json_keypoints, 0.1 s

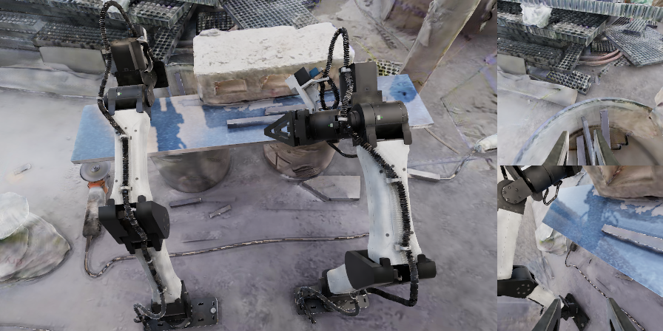R 286 -71 435, 35 83 -44, 52 -56 -64, 42. L 570 220 402, 92 2 -39, 2 -100 0, 24. Camera -96 10 920, 53 -3 -85, -10 -99 -2
{"right": {"points": [244.7, -170.7, 487.9, 270.2, -54.1, 454.5, 302.5, -88.8, 414.9]}, "left": {"points": [459.7, 217.4, 449.5, 570.4, 198.3, 402.0, 569.5, 241.8, 402.2]}}

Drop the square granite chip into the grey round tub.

{"right": {"points": [244.7, -170.5, 487.8, 270.1, -53.9, 454.5, 302.4, -88.7, 414.9]}, "left": {"points": [440.0, 253.9, 454.3, 549.8, 220.4, 405.2, 549.5, 289.6, 406.0]}}
